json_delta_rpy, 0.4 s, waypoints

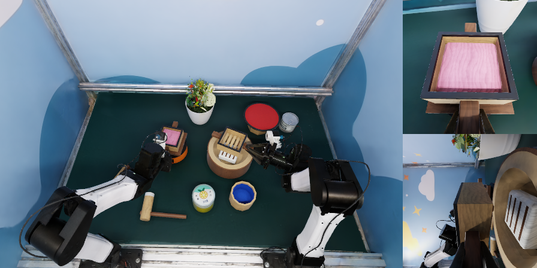R 375 -168 141, 40 92 -1, 0 -1 -100, 16. L 375 158 97, 80 -17 -57, -21 -98 0, 20. Camera -80 7 901, 56 1 -83, 3 -100 1

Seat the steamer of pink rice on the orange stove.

{"right": {"position": {"x": 0.0, "y": 0.0, "z": -0.1}, "rotation": {"roll": 0.0, "pitch": 0.1, "yaw": 0.0}, "grip": 0.00}, "left": {"position": {"x": -0.2, "y": -0.3, "z": 0.0}, "rotation": {"roll": -0.1, "pitch": 0.3, "yaw": 0.0}, "grip": 0.55}}
